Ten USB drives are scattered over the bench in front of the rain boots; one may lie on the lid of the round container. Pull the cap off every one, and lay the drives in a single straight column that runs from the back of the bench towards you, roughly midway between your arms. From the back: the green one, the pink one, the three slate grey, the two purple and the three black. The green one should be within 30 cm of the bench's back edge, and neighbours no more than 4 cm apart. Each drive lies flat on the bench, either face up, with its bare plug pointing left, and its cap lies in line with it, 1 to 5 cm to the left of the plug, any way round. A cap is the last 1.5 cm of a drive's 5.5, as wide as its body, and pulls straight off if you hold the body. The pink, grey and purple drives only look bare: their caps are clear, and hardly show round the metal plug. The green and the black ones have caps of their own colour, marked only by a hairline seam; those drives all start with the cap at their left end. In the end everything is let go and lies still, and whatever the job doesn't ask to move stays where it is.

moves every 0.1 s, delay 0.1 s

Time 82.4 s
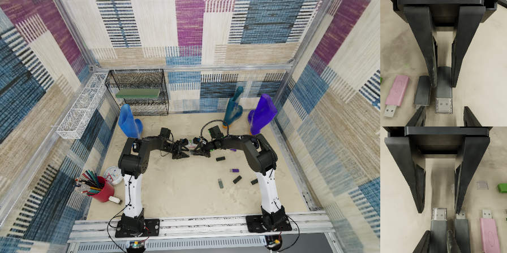C550 R501719380417556497498502600018 L494720380584554503504499400040

L504496500500501495500
L504495499500501495500
L503495499499501496500
L503495498499501496500
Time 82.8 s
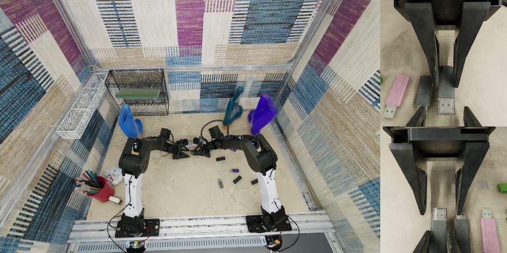C550 R501719380417556497498502600018 L495720380584554503504499400040

L503495499499501496500
L503495498499501496500
L503495498500502496500
L503496498500502497500
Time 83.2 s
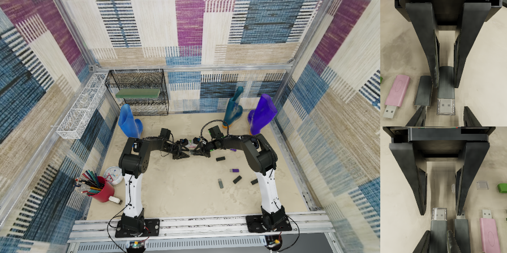C550 R501719380417556497498502600018 L495720380585553503504499400040

L503496498500502497500
L502496498500502497500
L502496498500502497500
L503496498500502497500
L503496498499502497500
L503496498499501497500
L503496498500502497500
L503495498500502497500
L503495498500502497500
L503495498500502497500
L502495498500502497500
L502495498500502497500
L502496499500501497500
L502496499500501497500
L502496499
L502496499
L502496499
L502496499500501498469
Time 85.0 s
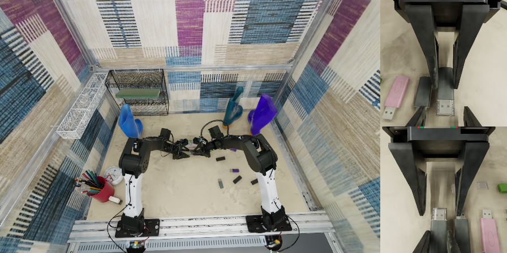C550 R501719380417556497498502600018 L495720380585552503504499400040

L501497499500501498469
L501498499500501499483
L501498500500501499493
L501498500500501499493
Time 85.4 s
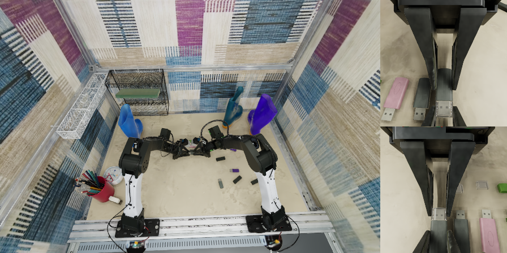C550 R501719380417556497498502600018 L495720380586552502504498400017

L501498500500501499493
L497498500
L493498500
R500501500 L487499500
R500502500 L483499499
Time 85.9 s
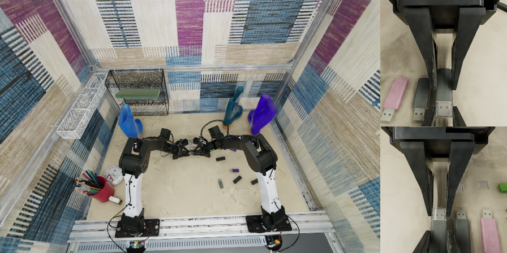C550 R501719380417556497498502600018 L495720380586551502503499400017

R501506501 L478501500
R502509503 L474503502
R504513503 L472505502
R504513503 L475505502
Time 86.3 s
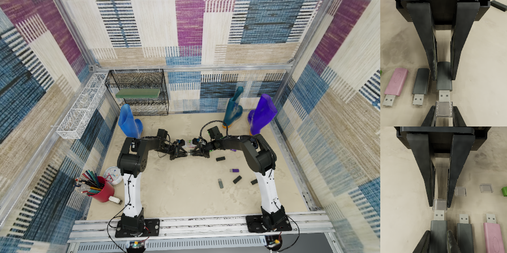C550 R500720379417555496496502600018 L489721379586551502503498400017

R504511504 L482503501
R504509504 L486501501
R504507503501502500514 L491500501
R505506503501502500512 L493498501
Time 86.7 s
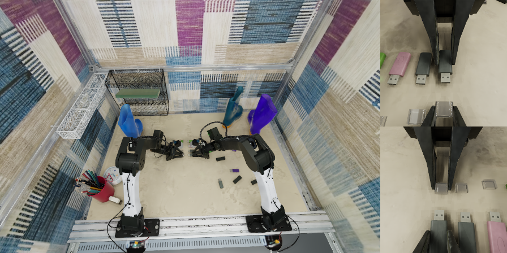C550 R500722379417555496496502600019 L485722379586551501503498400017

R505505502500502499509 L495498502
R506506501 L496497502
R506506500 L496497502
R506506500 L496497503
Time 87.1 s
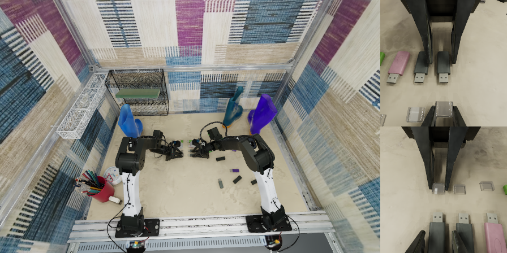C550 R499722380416555497496501600029 L485722379586551501502499400017

R506499500 L496497503
R506492500 L496497502
R510478500 L495497503
R513463502 L496497503
R514455504 L496497503
R519454498504509501500 L496498503
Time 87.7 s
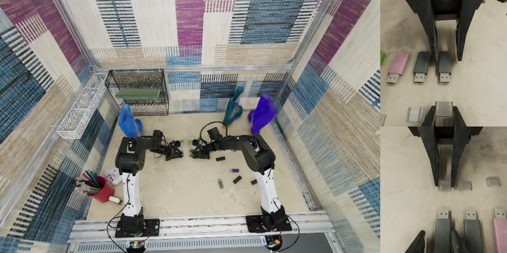C550 R501720378418556494497506600029 L485722379586551501502499400017

R527462491504517501500 L496497503
R533477478502524500521 L496498503
R534487479502528500521 L496497503
R530489483504531500512 L496497503
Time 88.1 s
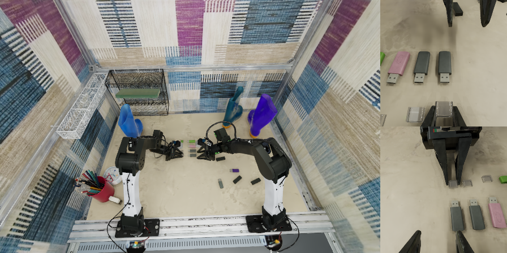C550 R509712371418557504509506599044 L485722379586551501502499400017

R525488486506532500500 L496498503
R521485486507532501500 L496498503
R521483487508533502500 L496497503
R524484487507534502500 L496498503
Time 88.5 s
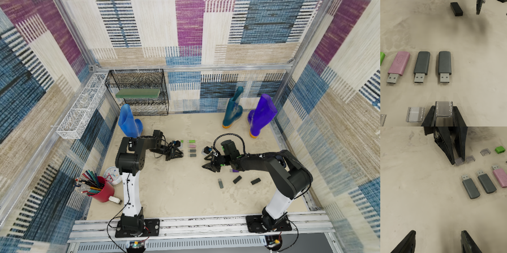C550 R516712359423559524533506594050 L485722379586551501502499400017

R526486487507535502500 L496498503
R528487487507535502500 L496497503
R530488487506536502500 L495497503
R532489487505537502500 L496498503
